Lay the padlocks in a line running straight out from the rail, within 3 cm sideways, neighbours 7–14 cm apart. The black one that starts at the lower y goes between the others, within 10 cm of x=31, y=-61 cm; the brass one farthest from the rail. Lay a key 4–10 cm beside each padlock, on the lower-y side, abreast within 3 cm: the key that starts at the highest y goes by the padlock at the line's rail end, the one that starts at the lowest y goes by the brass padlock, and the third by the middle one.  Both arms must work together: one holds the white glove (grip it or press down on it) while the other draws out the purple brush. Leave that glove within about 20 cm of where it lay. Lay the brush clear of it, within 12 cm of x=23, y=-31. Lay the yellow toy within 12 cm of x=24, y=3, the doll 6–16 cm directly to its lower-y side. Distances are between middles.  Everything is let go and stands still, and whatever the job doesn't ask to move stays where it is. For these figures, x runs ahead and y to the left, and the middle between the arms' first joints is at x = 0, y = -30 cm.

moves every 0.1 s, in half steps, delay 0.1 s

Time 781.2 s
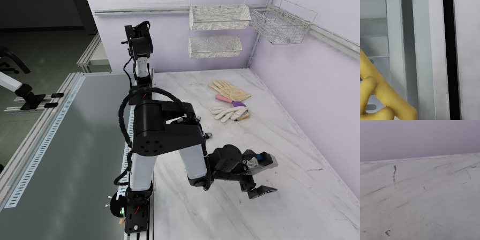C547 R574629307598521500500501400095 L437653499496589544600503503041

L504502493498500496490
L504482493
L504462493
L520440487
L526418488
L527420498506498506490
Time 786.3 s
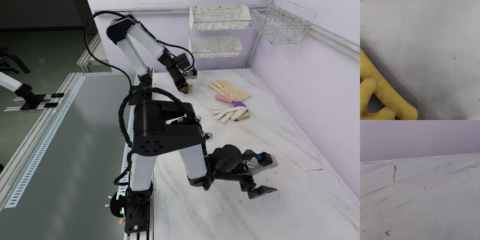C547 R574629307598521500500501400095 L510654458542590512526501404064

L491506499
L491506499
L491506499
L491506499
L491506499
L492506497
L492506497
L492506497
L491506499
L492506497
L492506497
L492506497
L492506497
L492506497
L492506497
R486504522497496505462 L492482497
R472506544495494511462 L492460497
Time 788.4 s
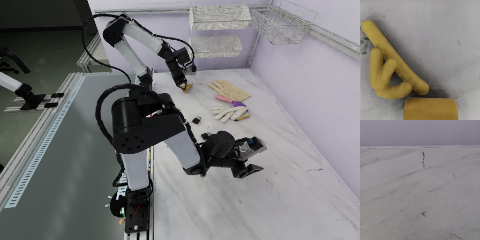C547 R567627323595531510512497401058 L507644460537592513527502404064

R410554609457470577500 L491402556493512512500
R407560600453468582500 L488436535493516512500
R400564591451468585500 L493462507494516506500
R394564587449468586500 L506470499496512500500
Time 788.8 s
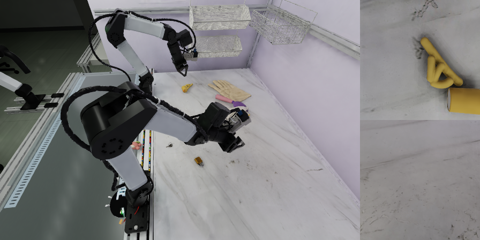C547 R557628345578558521534488407058 L506631470529595511527503404064

R388570588449466589500 L516470501498508492500
R379572587448464590500 L523468505499504487500
R371566585448462590500 L526466507500504486500
R368554587449462589500 L528466508500502486500
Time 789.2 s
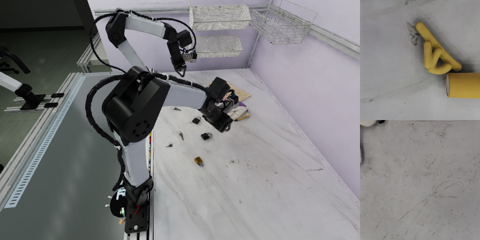C547 R546632366548585519557486419058 L504631469526596508523502403065

R365548587452466581500 L525470506501502487500
R364542582455470576500 L517482503501500491500
R378536551460478560500 L508492503
R398526523466486547500 L506494501
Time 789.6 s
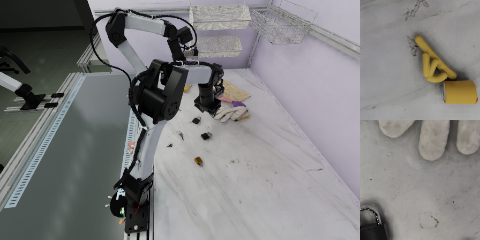C547 R533637389516598511575495434058 L506628470530595508522501403064

R427516485472496534500 L505494503
R452508472478500524500 L505494503
R466508467482502517500 L505496503
R473510471484502514500 L503496502
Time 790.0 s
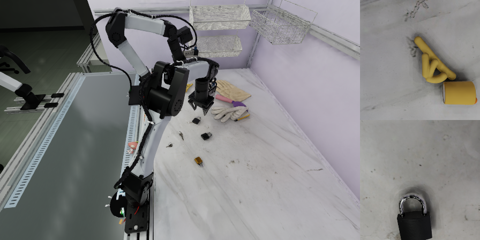C547 R525639393504600504578499438058 L507627470531595508522501403064

R477508476488500511500
R479508480488500511500
R483508482490500508500
R487506487493500507500
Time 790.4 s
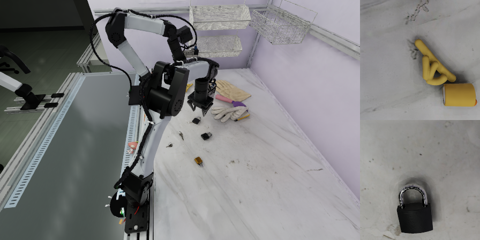C547 R524639391501600501578500437058 L507627470532594508522501403065

R490504489495500504500
R494504494
R497504498
hold
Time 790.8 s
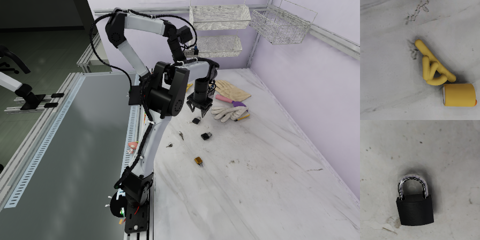C547 R523639390499600499578500437058 L507627470532594508523501403065

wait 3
R492526497
R486550496500502500500
R488568497
R498566511505504496500
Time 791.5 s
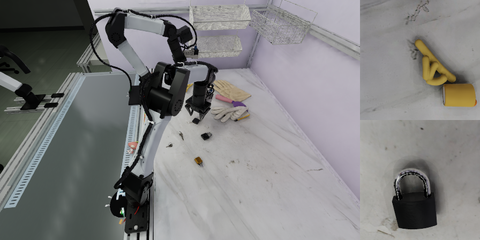C547 R520645387497600495578499437058 L507627470532594508523501403065

R509548520509502494500
R513540520509502494500
R512524515508502495500
R509512513507500497500
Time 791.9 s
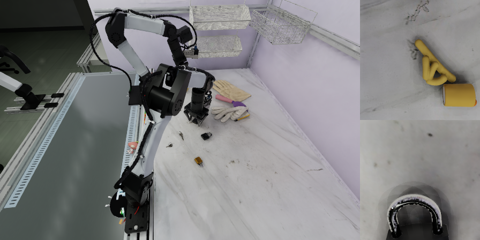C547 R520653388497600496577499436058 L507627470532594508523501403065

R506512509
R506512509
R506512509
R506512509
R506512509
R506512509
R506512509
R506512509
R506512509
R506512509
R506512509
R506512509
R506512509
R506512509
R506512509
R506512509504500498465
R506512509504500498465
